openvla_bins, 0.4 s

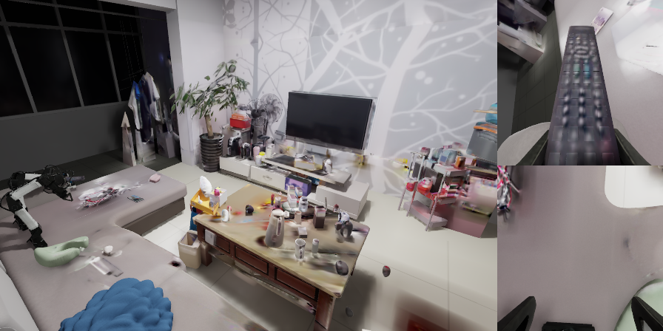R -1491 271 2024, 25 67 70, 82 23 -52, 94. L -1946 157 2584, 22 17 96, 47 85 -26, 53. Camera 1366, 0 -92 -40

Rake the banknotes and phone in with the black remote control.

128 128 128 128 128 128 255 152 133 167 145 119 164 36
